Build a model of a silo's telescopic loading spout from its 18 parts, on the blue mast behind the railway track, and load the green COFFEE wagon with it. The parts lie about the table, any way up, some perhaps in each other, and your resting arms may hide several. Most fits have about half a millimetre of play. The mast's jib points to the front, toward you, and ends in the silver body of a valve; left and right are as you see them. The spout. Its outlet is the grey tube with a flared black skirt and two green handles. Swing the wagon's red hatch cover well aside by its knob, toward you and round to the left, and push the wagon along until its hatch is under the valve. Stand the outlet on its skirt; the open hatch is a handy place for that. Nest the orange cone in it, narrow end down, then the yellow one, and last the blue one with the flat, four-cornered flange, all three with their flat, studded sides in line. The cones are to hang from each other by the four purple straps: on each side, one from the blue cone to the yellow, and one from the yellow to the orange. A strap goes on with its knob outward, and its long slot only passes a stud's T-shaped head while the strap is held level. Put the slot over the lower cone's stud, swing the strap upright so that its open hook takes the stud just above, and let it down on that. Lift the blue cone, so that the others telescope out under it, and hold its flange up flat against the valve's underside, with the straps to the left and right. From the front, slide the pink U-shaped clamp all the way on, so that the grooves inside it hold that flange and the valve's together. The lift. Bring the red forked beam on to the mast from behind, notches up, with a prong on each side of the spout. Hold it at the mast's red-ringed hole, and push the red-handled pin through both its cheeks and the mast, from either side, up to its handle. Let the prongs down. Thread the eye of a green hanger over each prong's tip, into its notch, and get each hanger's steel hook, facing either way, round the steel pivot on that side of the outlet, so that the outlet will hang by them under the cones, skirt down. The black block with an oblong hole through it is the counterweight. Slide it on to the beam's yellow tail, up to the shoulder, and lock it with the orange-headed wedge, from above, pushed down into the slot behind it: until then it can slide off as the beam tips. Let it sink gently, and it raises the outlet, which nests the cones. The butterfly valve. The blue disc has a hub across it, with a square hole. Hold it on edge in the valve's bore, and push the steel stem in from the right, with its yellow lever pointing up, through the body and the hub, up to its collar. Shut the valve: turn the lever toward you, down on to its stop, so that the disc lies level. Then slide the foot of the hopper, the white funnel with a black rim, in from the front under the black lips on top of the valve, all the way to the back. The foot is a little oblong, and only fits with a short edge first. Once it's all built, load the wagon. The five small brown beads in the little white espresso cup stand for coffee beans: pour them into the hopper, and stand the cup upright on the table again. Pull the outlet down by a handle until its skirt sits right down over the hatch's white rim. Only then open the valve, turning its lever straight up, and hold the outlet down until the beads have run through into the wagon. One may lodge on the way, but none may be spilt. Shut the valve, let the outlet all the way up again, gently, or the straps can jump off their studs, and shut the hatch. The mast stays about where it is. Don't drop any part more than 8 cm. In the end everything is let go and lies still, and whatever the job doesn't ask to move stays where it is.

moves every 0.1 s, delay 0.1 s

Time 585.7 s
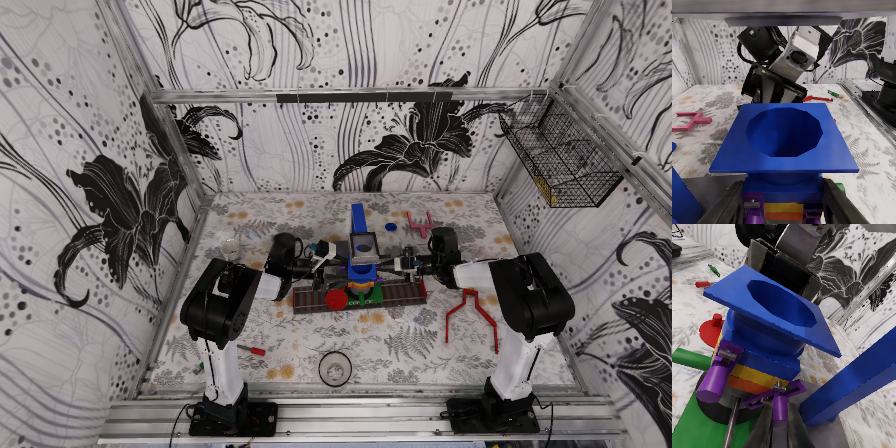C551 R528692375402520506495453588011 L509685369599513502502500400054

L498504500497497501490
L498506500495497502490
L497509500494497502490
L497511500493497503490
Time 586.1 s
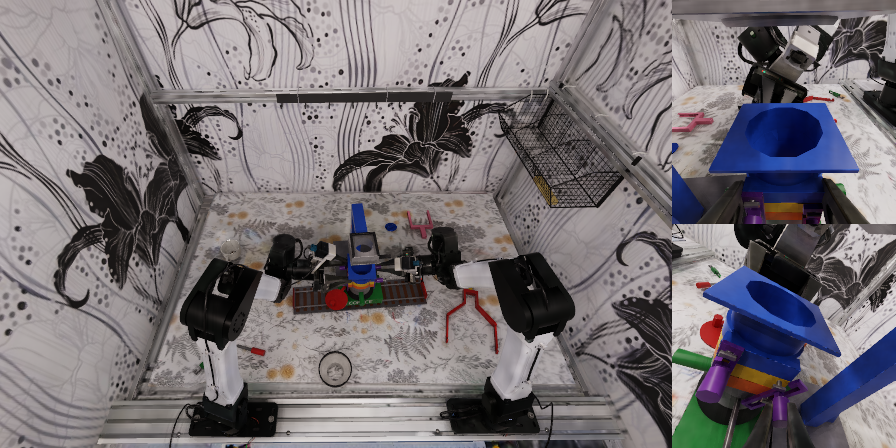C551 R528692375402520505495453588011 L509685368599513503503501400054

L497511500493497503490
L497511500493497503490
L497511500493497503490
L497511500493497503490
L497511500493497503490
L497511500493497503490
L497511500493497503490
L497511500493497503490
L497511500493497503490
L497511500493497503490
L498511500493497503490
L497511500493497503490
L497511500493497503490
R500501501502500500490 L497511500493497503490
R500501501504500500490 L497511500493497503490
R500501501507500500490 L497511500493497503490
R500501501509501499490 L497511500493497503490
R500501501510501499490 L498511500493497503490
R500501501510501499490 L497511499493497503490
R500501501510501499490 L497511500493497503490
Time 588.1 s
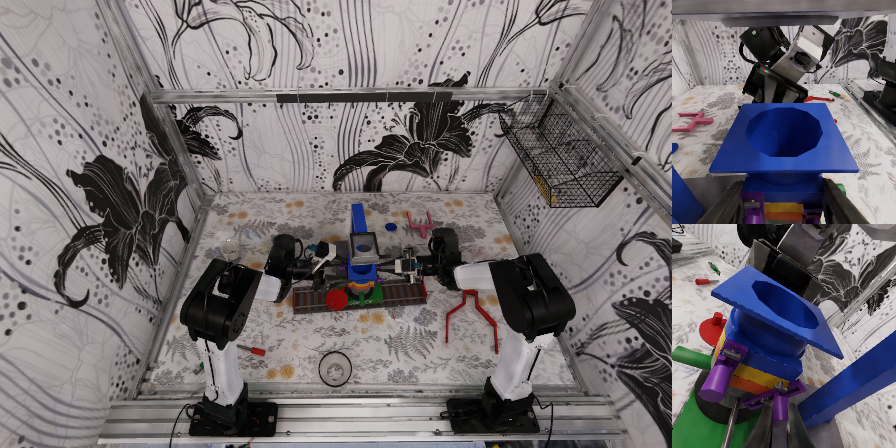C551 R528692375402519506495449586011 L509685368599513503503501400054

R500501502510501499490 L497511500493497503490
R500501502510501499490 L497511499493498503490
R500501502511501499490 L497511499493498502490
R500501502510502499490 L497511499493498502490
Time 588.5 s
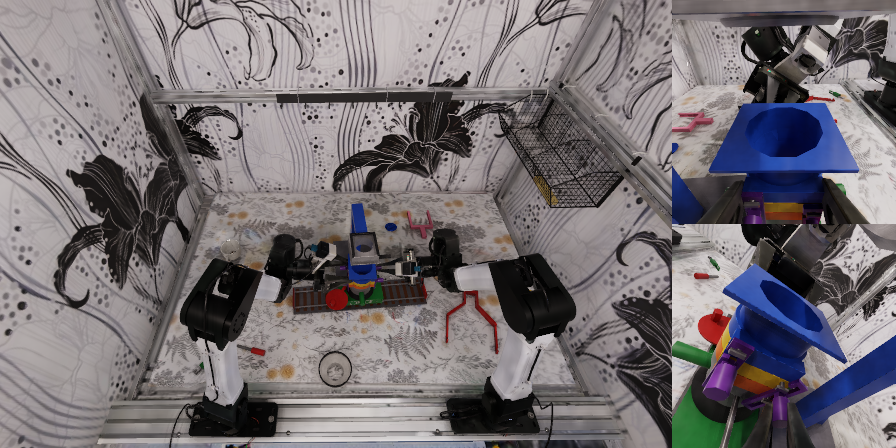C551 R528692375402519507495443582011 L509685368599513503503501400054

R500501502509502499490 L498511499493498502490
R500502502508502499490 L498511499493498502490
R499502502507501499490 L497511498493498502490
R499502502507501499490 L497511499493498502490
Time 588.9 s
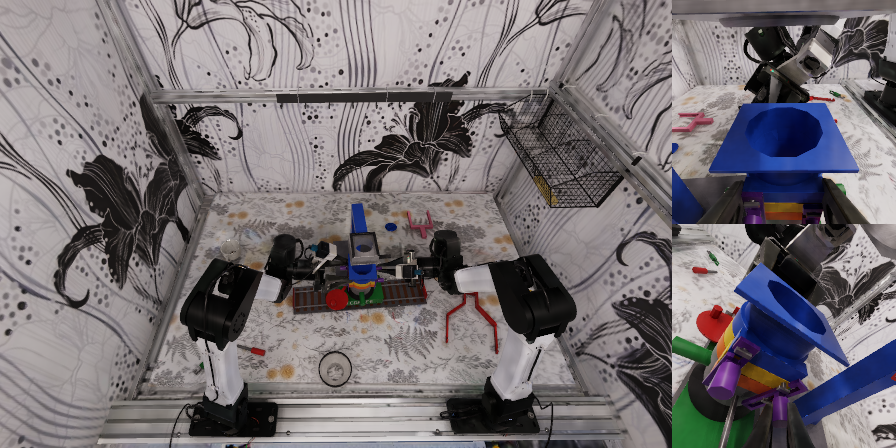C551 R528692374402518509495438579011 L509685368599513503503501400054

R499502502506501499490 L497511498493498502490
R499503502507502499490 L497511498493498502490
R499503502507502499490 L497511498493498502490
R499503502507502499490 L497511498493498502490
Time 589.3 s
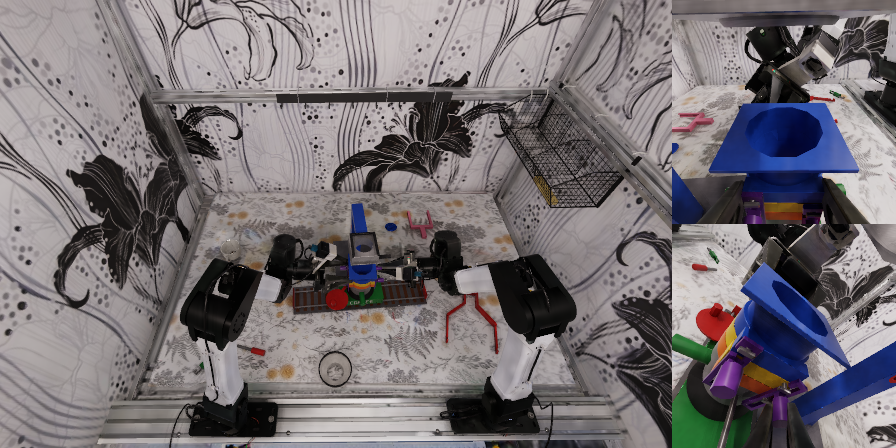C551 R528691374402518509495435576011 L509685368599513503503501400054

R499503502506501499490 L498511498493498502490
R499503503505501499490 L497511498493498502490
R499503503504501499490 L497511498493498503490
R499503503504502499490 L497511499493498503490
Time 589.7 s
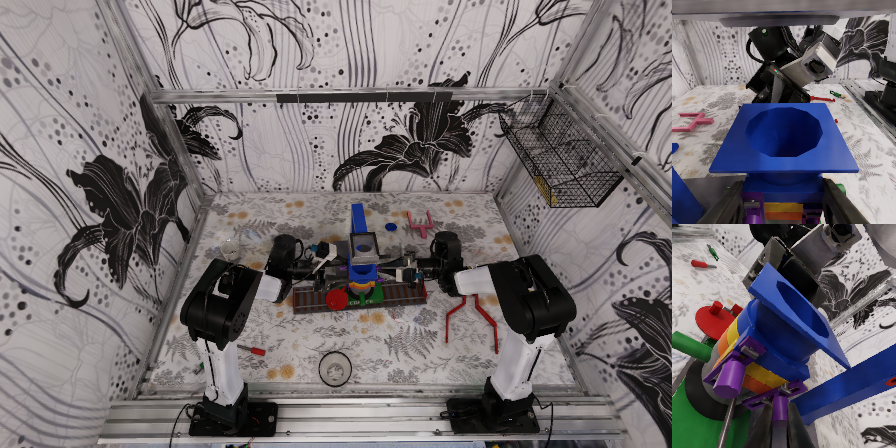C551 R528691374402518510495433574011 L509685368599513503503501400054

R499503503503502499490 L497511498493498502490
R499503503 L497511498493498502490
R499503503 L498511498493499502490
R500503503 L498511498493499502490
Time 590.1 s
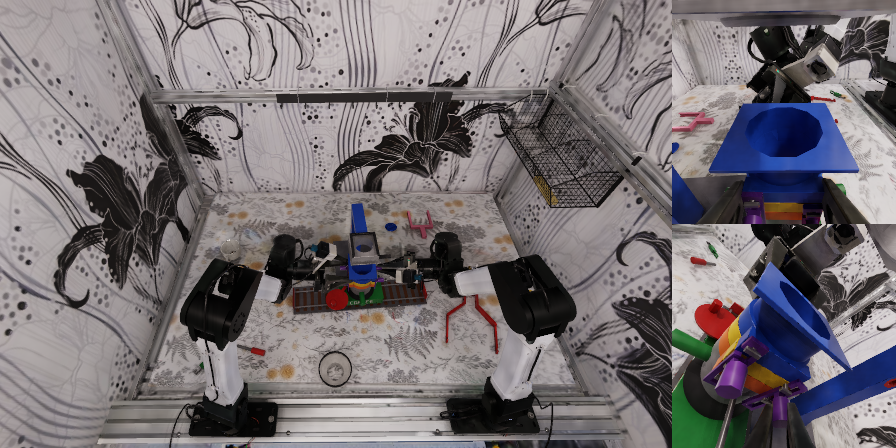C551 R528691374402517510495431572011 L509685368599513503503501400054

R500503502 L498511498493499502490
R500503502 L497511498493499502490
R500503502 L497511498493499502490
R500503502 L497511498493499502490
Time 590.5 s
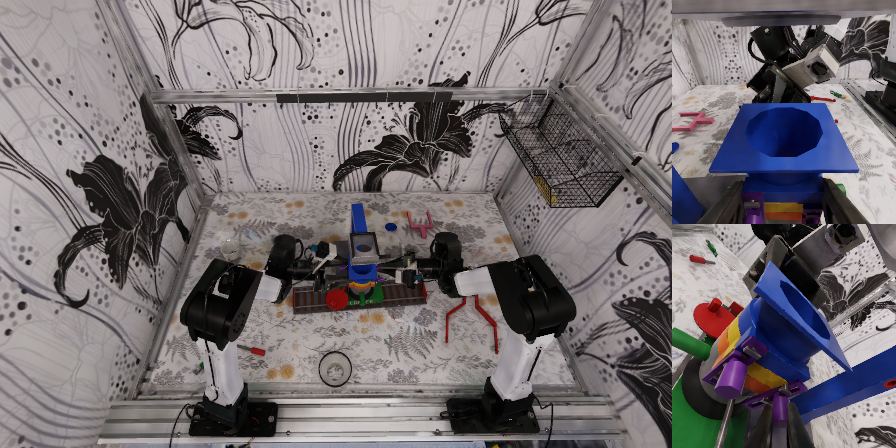C551 R528691375402518511496431572011 L509685368599513504504500400054

R500503502 L498511498493499502490
R500502501 L498511498493499502490
R500502501 L498511498493499502490
R500502501 L497511498493499502490
R500502501 L497511498493499502490
R500502501 L498511498493499502490
R500502501 L498511498493499502490
L498511498493499502490
L497511498494499502490
L497511498494499502490
L498511498494499502490
L498511498494499502490
R500500500502500500490 L498511498494499502490
R500499500505500501490 L497511498494499502490
R500499499508500501490 L497511498494499502490
R500499498511500501490 L498511498494499502490
R501499498512500501490 L498511497494499502490
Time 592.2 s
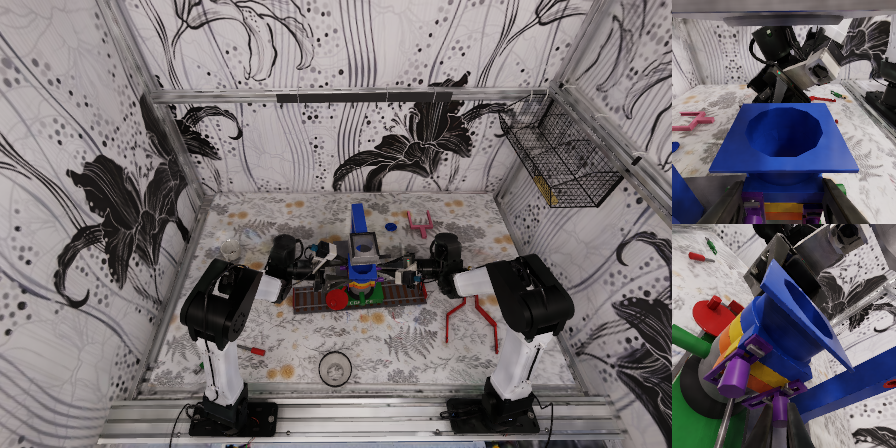C551 R528692375402517512496428570011 L509685369599513504504500400054

R501499498513500501490 L498511498494499502490
R501499498514500501490 L497511498494499502490
R501499498515500500490 L497511498494499502490
R501499498515500500490 L497511498494499502490
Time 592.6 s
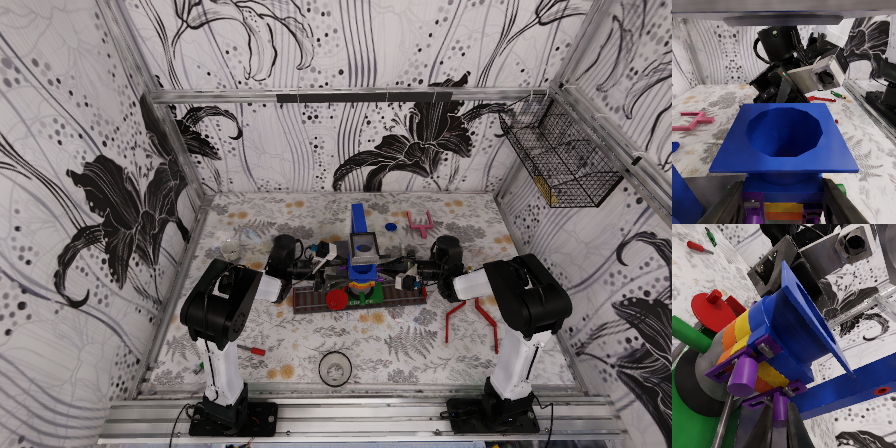C551 R528691375402514513497421561011 L509685369599513504504500400054

R501499497515500500490 L498511498494499502490
R501499498511500500490 L498511497494499502490
R501498498507500500490 L498511498494499502490
R500497499505499501490 L497511498494499502490
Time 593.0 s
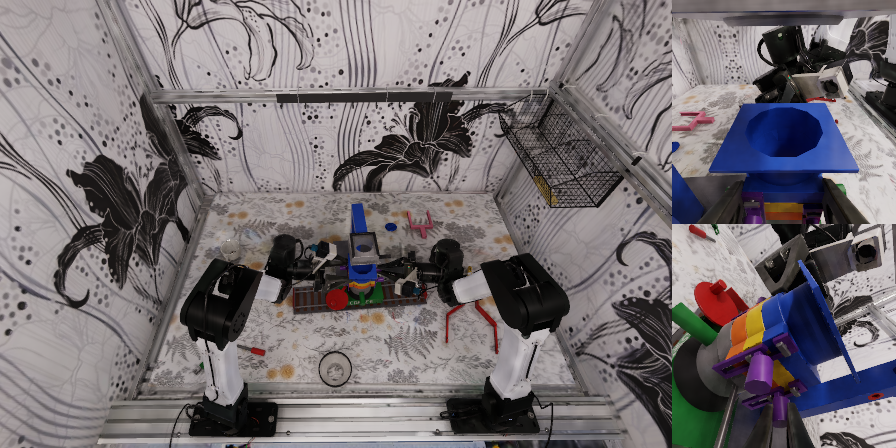C551 R528692374402513515496415552011 L509685369599513504504500400054

R501498499503499501490 L497511498494499502490
R501500499 L497511498494499502490
R501501499 L498511497494499502490
R501502499 L498511497494499502490
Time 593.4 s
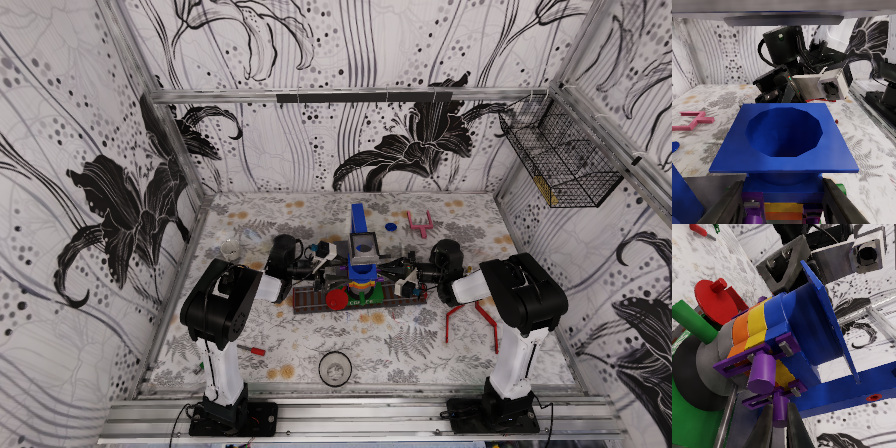C551 R528692374402513515497413550011 L509685369599513504504500400054

R501503499500500500490 L498511498494499502490
R501503499 L497511498494499502490
R501503499 L497511498494499502490
R501503499 L498511498494499502490
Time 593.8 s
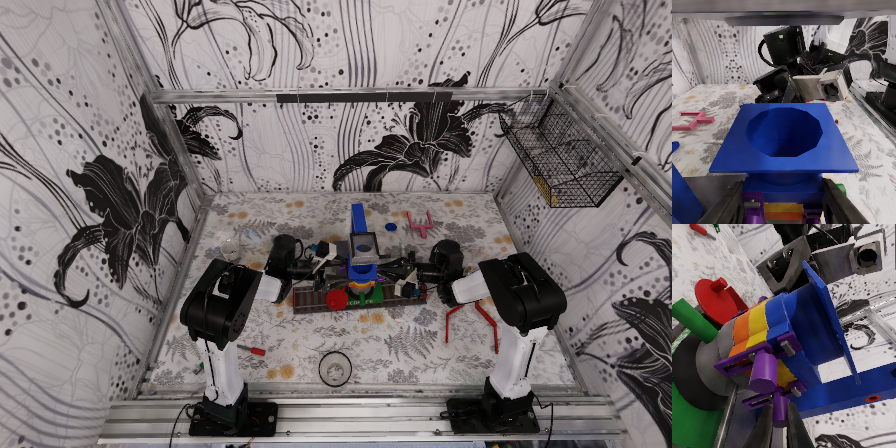C551 R528692374402512515497413549011 L509685369599513504504500400054

R501503499 L498511497494499502490
R501503499 L498511498494499502490
R501503499 L497511498494499502490
R501503499 L497511498494499502490
R501503499 L498511498494499502490
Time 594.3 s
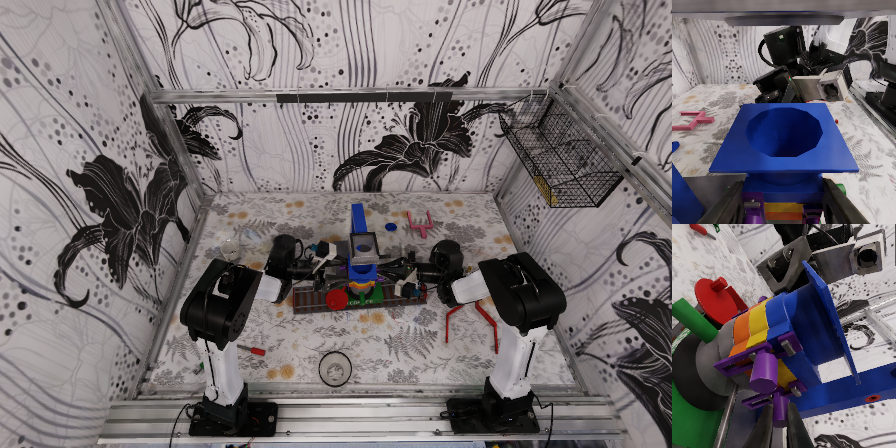C551 R528692375402512515497413549011 L509685369599513504504500400054

R501503499 L498511498494499502490
R501502499 L498511498494499502490
R501502499 L497511498494499502490
R501502499 L497511498494499502490
R501502499 L498511498494499502490
R501502499 L498511497494499502490
R501502499 L498511497494499502490
R501501499 L497511498494499502490
L497511498494499502490
L497511498494499502490
R500501498 L498511497494499502490
L498511497494499502490
L498511498494499502490
R500501499498499500514 L497511498494499502490
R500501499499499500512 L497511498494499502490
